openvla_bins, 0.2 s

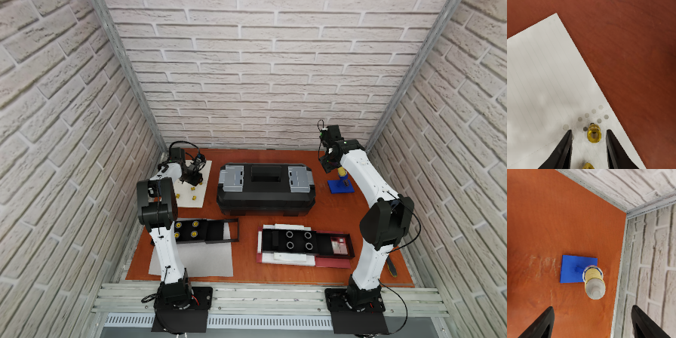R 352 -29 894, 40 11 91, 83 -46 -31, 67. L -274 48 1054, 24 20 95, 86 40 -31, 31. Camera 895, 1 -63 -78

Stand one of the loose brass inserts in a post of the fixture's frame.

128 128 128 128 128 128 181 127 128 128 127 129 127 82
